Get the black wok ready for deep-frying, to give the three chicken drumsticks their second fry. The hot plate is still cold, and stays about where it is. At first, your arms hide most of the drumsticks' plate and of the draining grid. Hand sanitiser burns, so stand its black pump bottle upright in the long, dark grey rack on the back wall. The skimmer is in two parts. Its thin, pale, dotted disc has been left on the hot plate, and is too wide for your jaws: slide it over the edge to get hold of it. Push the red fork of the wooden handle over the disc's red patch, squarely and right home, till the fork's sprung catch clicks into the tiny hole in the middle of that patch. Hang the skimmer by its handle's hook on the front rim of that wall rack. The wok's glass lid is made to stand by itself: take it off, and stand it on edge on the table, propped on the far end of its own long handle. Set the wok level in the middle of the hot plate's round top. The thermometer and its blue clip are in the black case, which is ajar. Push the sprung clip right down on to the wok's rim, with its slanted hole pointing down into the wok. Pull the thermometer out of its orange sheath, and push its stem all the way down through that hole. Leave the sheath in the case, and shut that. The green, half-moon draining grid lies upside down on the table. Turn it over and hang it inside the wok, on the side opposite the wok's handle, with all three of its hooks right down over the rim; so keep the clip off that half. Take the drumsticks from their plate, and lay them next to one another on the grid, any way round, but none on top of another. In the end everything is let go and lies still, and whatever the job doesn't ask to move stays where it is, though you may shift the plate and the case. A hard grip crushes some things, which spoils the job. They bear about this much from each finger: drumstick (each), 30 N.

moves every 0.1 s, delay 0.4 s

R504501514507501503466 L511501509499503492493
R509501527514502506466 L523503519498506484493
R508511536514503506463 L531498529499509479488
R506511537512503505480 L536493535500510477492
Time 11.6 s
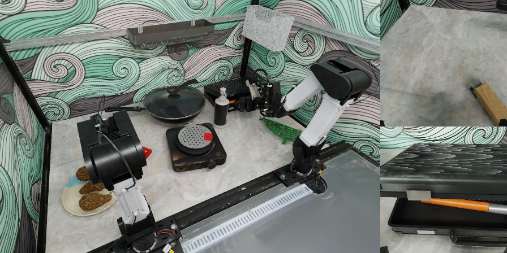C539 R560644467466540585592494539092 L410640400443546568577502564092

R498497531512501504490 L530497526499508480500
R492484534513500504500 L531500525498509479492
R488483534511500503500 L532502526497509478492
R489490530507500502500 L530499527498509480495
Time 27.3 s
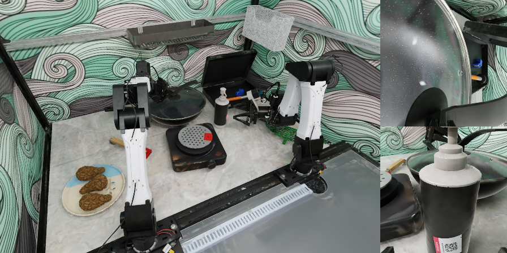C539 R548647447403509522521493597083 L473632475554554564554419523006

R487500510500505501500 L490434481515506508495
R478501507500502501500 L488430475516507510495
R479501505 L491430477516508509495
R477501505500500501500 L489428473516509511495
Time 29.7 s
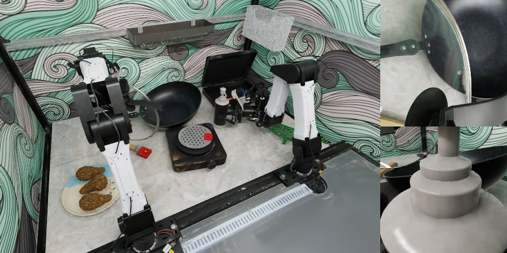C539 R533648451403509523523495597083 L434614432524580554596473497006

L468436488520509527495
L479430497522507522495
L488426504523506518495
L494426509523504514495
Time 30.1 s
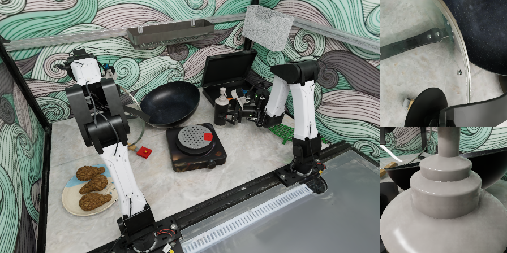C539 R533648451403509523523494597083 L423617425512586550599492490006

L497428511523503512495
L498429511523502511495
L498429511523502510495
L484428504523504517495
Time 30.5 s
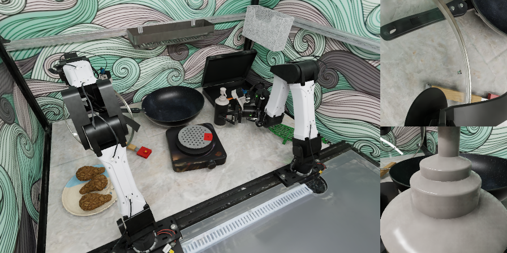C539 R533648451403509523523495597083 L419617422508587549599500485006

L483435504522505517495
L470445499519506523495
L461459495516507527495
L456469497513508530495
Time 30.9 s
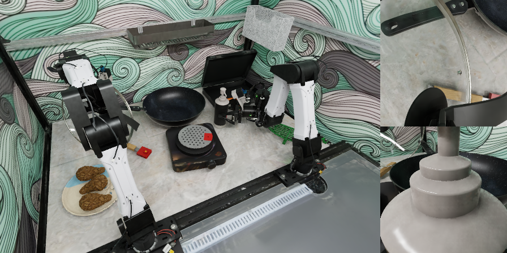C539 R533648451403509523523495597083 L419611421506585553598504483006

L453475499512508533495
L455479505512508535495
L456479511512508537495
L458480519513508538495
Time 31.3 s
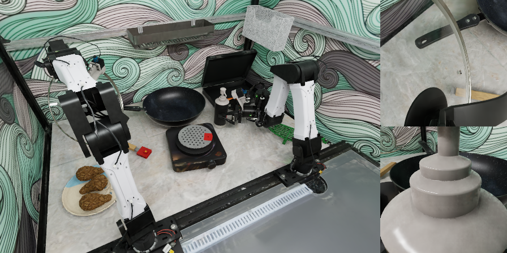C539 R533648451403509523523495597083 L411602418495578562595524478006

L459478526514508539495
L459478533516508540495
L459478539516508540495
L458481543517507540495
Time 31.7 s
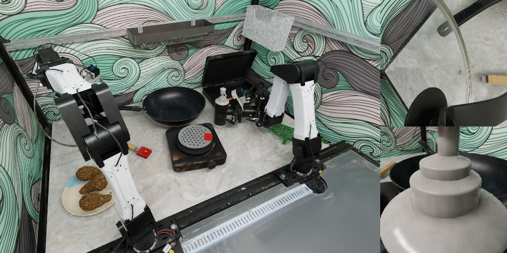C539 R533648451403509523523495597083 L402608417484576563585543470006

L457484546517505538495
L464483539515503531495
L471485535513501523495
L477482531512500518495
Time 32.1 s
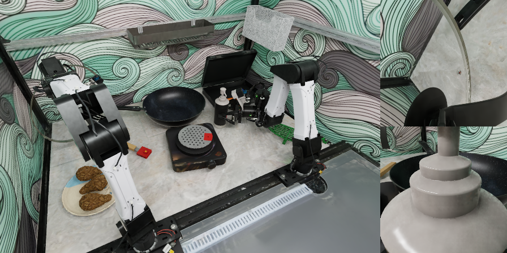C539 R533648451403509523523495597083 L396611421474569568570562464006

L479480531513500516495
L480479530513499515495
L481476528513499514495
L481472526513499514495
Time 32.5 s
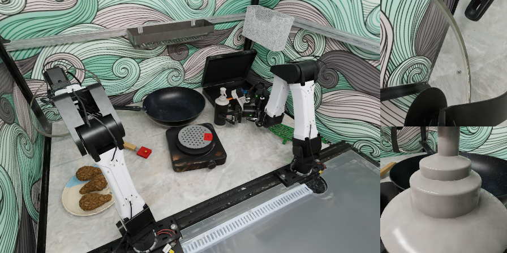C539 R533648451403509523523495597083 L390619427468563571557573462006

L481468525514498514495
L481465526514498514495
L481463526515498514495
L481464527514498513495
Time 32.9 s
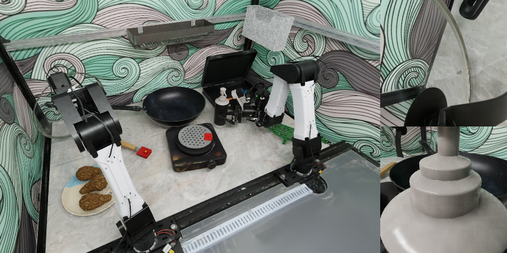C539 R533648451403509523523495597083 L389625431468563570555573459006

L482464525514498513495
L483464523514498513495
L484464521513498512495
L484463520513498512495
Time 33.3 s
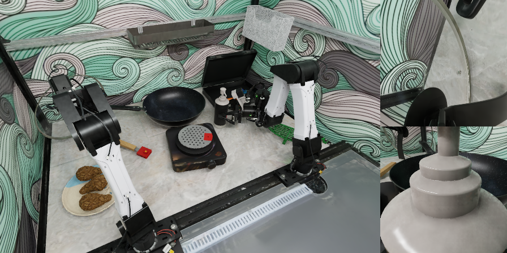C539 R533648451403509523523495597083 L388627432468563570554573459006

L484463520513498512495
L484464519513498512495
L485464518513498512495
L487464516513499511495
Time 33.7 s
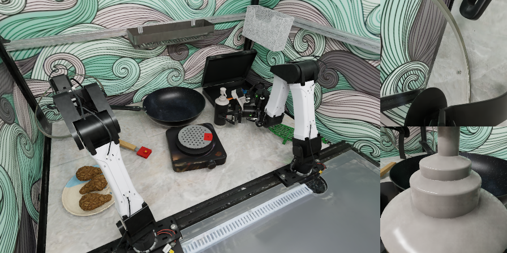C539 R533648451403509523523495597083 L388627433468563571554574459006

L488467514512499510495
L490472511510499508495
L492479508508499506495
L495485506506500504495
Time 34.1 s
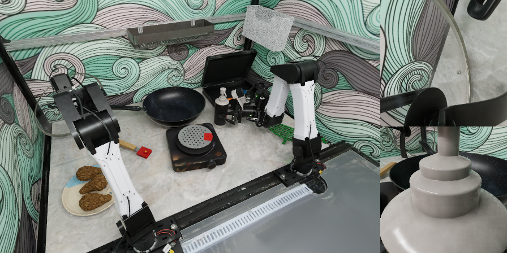C539 R533648451403509523523495597083 L386625435465560572552577462006

L497489504505500503495
L498491503504500502495
L498491503504500502495
L498491504504500503495
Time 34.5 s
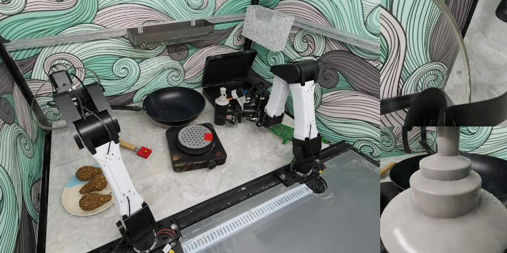C539 R533648451403509523523495597083 L384621437462554575548581466006

L498491504504500503495
L498491504504500503495
L498491503504500503495
L498492503504500503495
L498492503504500503495
L498492503504500502495
L498492503503500502495
L498493503503500502495
L498493503503500502495
L498492503503500502495
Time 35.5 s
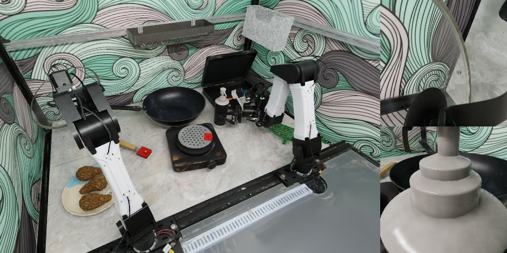C539 R533648451403509523523495597083 L384620437461553575548581467006

L498493503503500502495
L498493503503500502495
L498493503503500502495
L498493503503500502495
R500500500500500500460 L495502505506499505495
R500500500500500500460 L492511507508499508495
R500500500500500500460 L492510507507499507495
R500500500501500500460 L493511506505498505495
R500500500500500500460 L492508507504498505495
R500500500500500500460 L493509506503498504495
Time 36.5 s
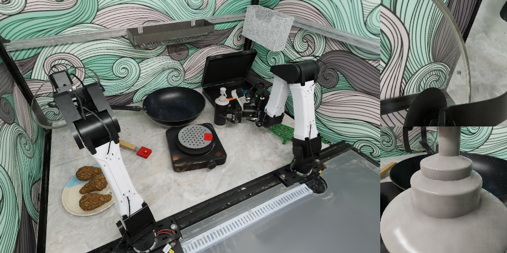C539 R533648451403509523523495597064 L384621438461552576547582468006

L493510505502499503495
L494513504
L494515503501499501495
L495516502500499501495
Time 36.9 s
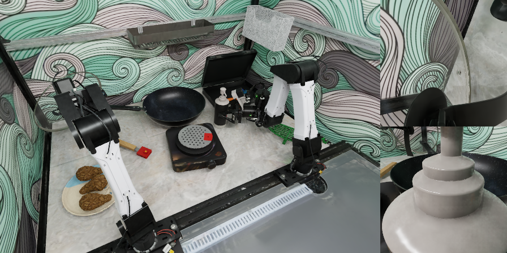C539 R533648451403509523523495597063 L384625438459550577546584470006

L495515502
L495515502500499501495
L494514502
L494510503
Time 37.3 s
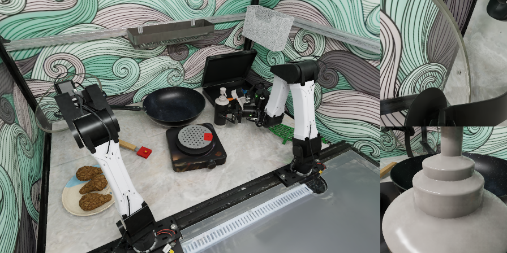C539 R533648451403509523523495597063 L384628438460550576546583469006

L494508503
L494508503
L494508502
L494508503
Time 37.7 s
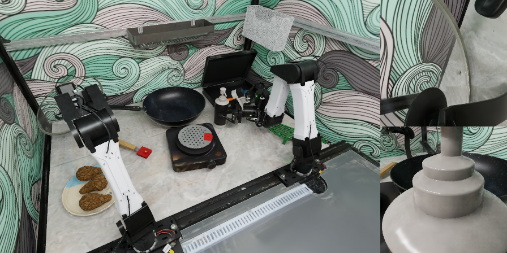C539 R533648451403509523523495597064 L385630437460551576547583469006

L495507502
L496506501
L497505500
L498505499
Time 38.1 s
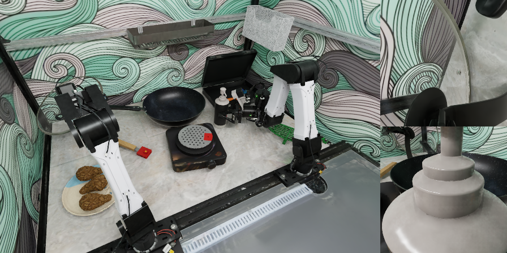C539 R533648451403509523523495597064 L384630438460550576546583469006

L499504499
L499504498
L499504498
L500504498
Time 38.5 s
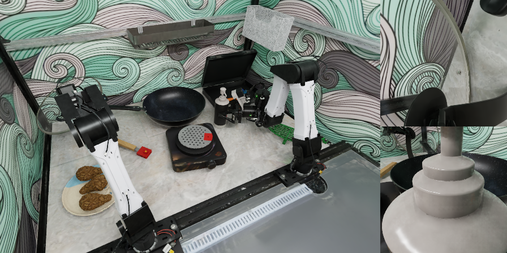C539 R533648451403509523523495597064 L383631439459549577545584470006

L501504499
L501504499
L500504499
L500503499
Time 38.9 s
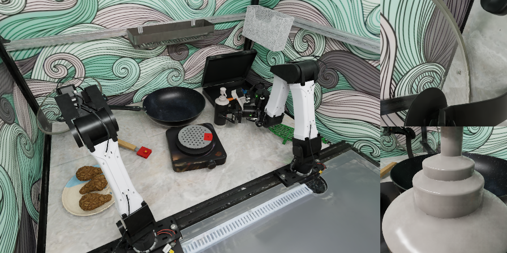C539 R533648451403509523523495597064 L383631439458549577545585471006

L501503499
L501503499
L501503499
L501503499
L501503499
L500503499
R503486500499501500490 L500503499498500499519
R505471499497502499490 L501503499498500499519
R506463499496502498490 L501503499498500498515
R506456511501504500490 L503510497496500496500
R505457524505506501490 L503510497496500496500
R503462534506508502490 L504510497496500496500
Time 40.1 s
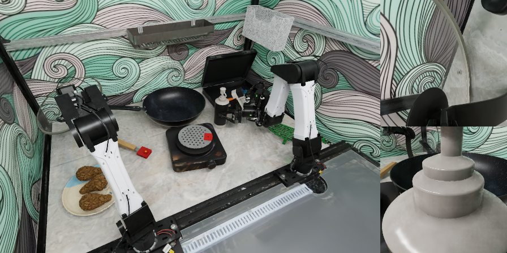C539 R533648451404512524524498597064 L383629439457546578543586473024

R504466534507508502490 L503509497497500496500
R504458534510508503490 L508504486497500496500
R504449535512508504490 L514499475496500496500
R503440538514509505490 L521494465496501496500
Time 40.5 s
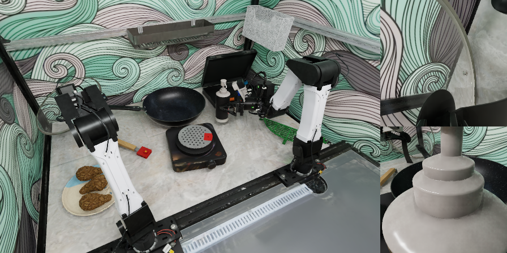C539 R533639453405515527528501596064 L383629439457547578543586472025

R503441534515507506490 L519494466496501496500
R504440533515508506490 L520502470494503494500
R504439532514508506490 L523513473490506492500
R504434535515509506490 L530525471486508489500
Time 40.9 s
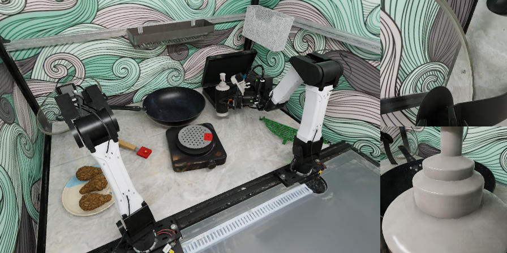C539 R534634462408517535536501593064 L385627436458548577544585471025

R504435530515508507490 L528528473486508490500
R504430530516509507490 L527528477486509489506
R504428528516509508490 L526528481486510489506
R503423531516510508490 L527529483485511488500
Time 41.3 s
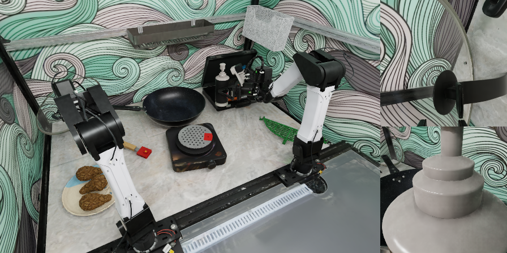C539 R534628470411516542542498591064 L388621430460548578544585470025

R503429523516507508490 L521522486488508491500
R503436516516506507490 L516516489491507493500
R503434516516507507490 L518517488490507492500
R502426520516509508490 L521518487489509491500
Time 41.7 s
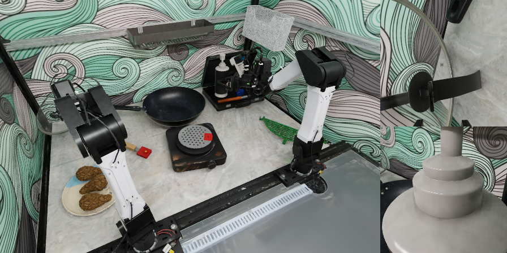C539 R533620479414514549549496587064 L394625426469558575547578459030

R503425518517507509490 L519516489490507492500
R502417518519508510490 L521519488489508491500
R501427512517506509490 L520521488489507491500
R499422513517508509490 L523523488488509490507
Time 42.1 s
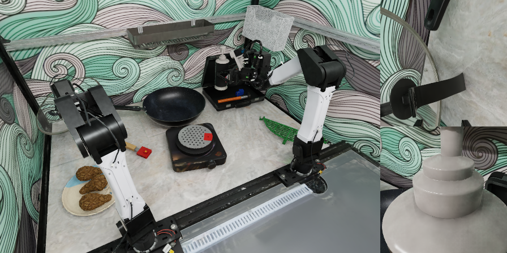C539 R533614485418514556556495583064 L398627424476565572547573450030

R499428509517506509490 L520522490490508491507
R498421510518507509490 L523525489488509489500
R499416512518509510490 L525529488486510488500
R500422509517508510490 L522529489487508489500
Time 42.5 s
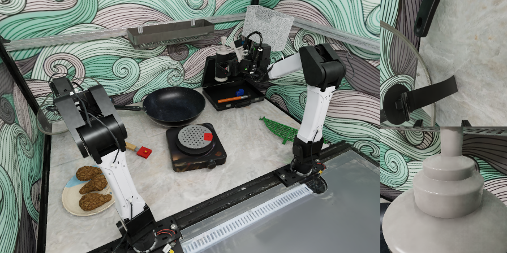C539 R533605491423510563563493578064 L401627422482570569546568443033

R501427507517506510490 L521529488489507489500
R501426505517508510490 L524530487488508488500
R499419506517510511490 L527529487486510487500
R498421504517508511490 L524527489488508489500
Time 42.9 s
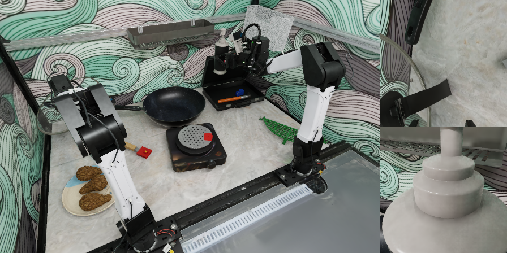C539 R532597495427507568567491574064 L403628422488573567545564438037

R498414503519509512490 L527527487487509488500
R501425502517508512490 L527527487487508489500
R501421501517511513490 L529527487486510487507
R499416498517513514490 L530528486485511486507
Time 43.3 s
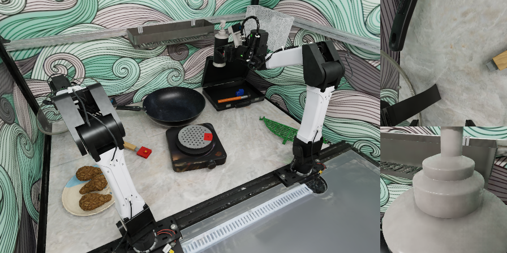C539 R530588498432503574573490568064 L406630420495578562545557431037

R500423497516511513490 L528526486487509487500
R501419496517511515490 L530527485486510487500
R505428497516510514490 L529525485487509488500
R504424493516510515490 L530525486486510487500
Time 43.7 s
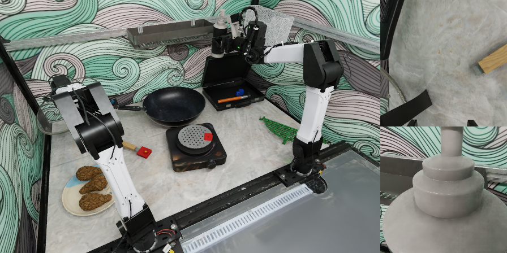C539 R528579500438498578578489562064 L409632419501582557543552426041

R501418486517510516490 L532526484485510486500
R501426486516507515490 L529524484486509487500
R501421483517507516490 L530524483486509486500
R505427485516506516490 L528522483487508487500
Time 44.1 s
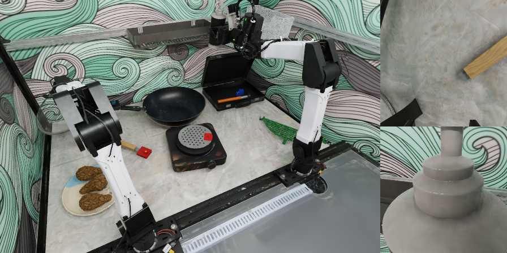C539 R525569500446492584584490553064 L412634418508586551540544419043

R508434488515506515490 L534525482483511484507
R509440489515504514490 L540527479480514482507
R510447491514503512490 L537525480482512483500
R510450491513502512490 L539524476481512483500
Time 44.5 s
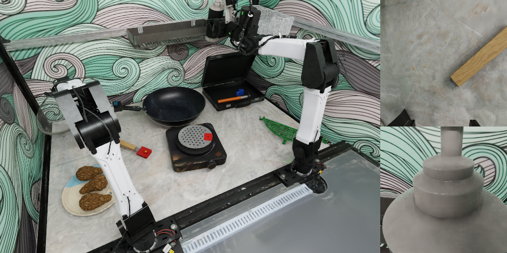C539 R521561498450487586587491549064 L415636417514588545537537415043

R509450491513501512490 L537521474482511483500
R508449490514500512490 L535519477483510484500
R508448489514500512490 L534519478484509485500
R508448489514500512490 L532518479484508485507
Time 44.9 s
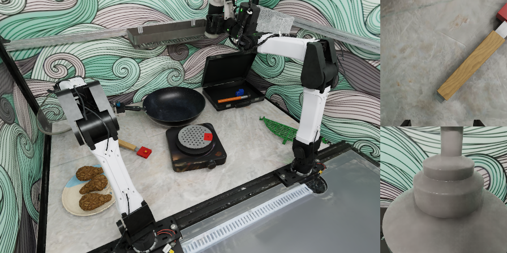C539 R520557497454485587589493545064 L420639416524591534531526409050

R508451489514500511490 L529517482486507486507
R507459490512500510490 L527517484486507487500
R506469492510500508490 L527518484486507487500
R504479493508500506490 L527517484486507487500
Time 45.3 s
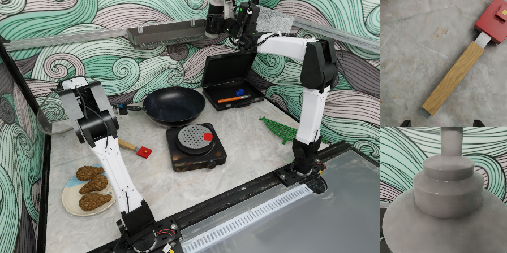C539 R521555497455483588589494545064 L424642414532592523524516404053

R503484494506500504490 L525515483487505488500
R502489496504500502490 L523512481488504488500
R502495497 L521510481489503489500
R501499499 L520510483490502490500
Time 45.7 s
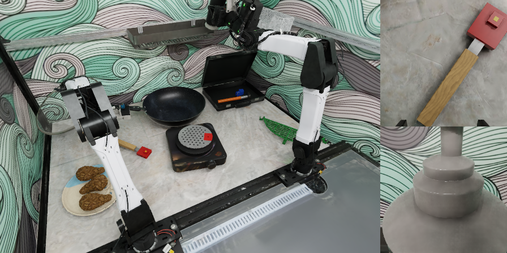C539 R522548496456474586590496544064 L427644415535592518520511403056

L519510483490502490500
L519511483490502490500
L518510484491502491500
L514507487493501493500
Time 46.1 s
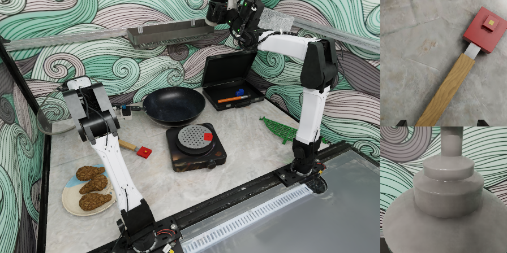C539 R522545496457470585590497544064 L427644414537592516518509402056

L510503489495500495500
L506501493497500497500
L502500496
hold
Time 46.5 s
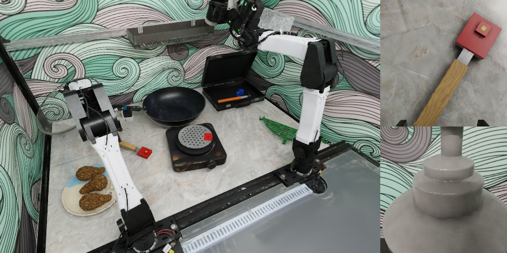C539 R522545496457470585590497544064 L430646412542590511517504402056

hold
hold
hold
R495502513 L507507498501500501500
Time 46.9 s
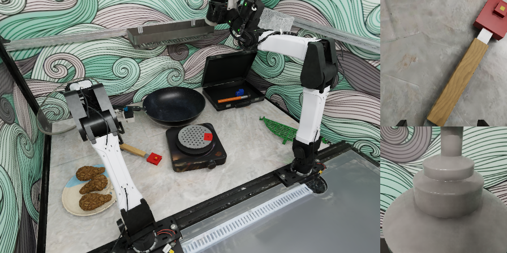C539 R522545496457470585590497544064 L432646410545589507517500401056

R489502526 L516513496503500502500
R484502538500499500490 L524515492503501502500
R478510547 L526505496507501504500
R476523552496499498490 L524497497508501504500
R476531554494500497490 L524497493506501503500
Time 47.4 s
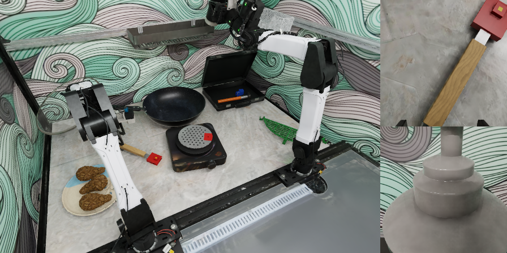C539 R521543497457469585590497544064 L435651407548588503516495401056

R482530542494500497490 L515496498505500503500
R484522538496499498490 L506494504505499503500
R486512538499499500490 L497491510507498504500
R490505530 L498499514508497504500
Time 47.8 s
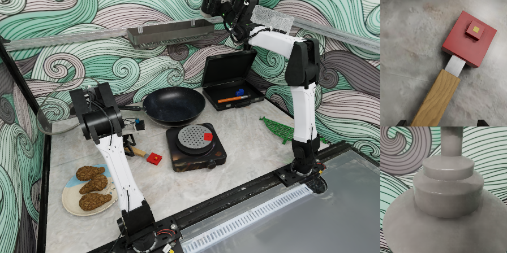C539 R516539506458465583590497544064 L445656401549587500512493401056

R495510521 L502508516508497505500
R495534519491500496490 L508516513506498504500
R493546520486500493490 L511520508503499504500
R493545519487500494490 L506514506502499503500
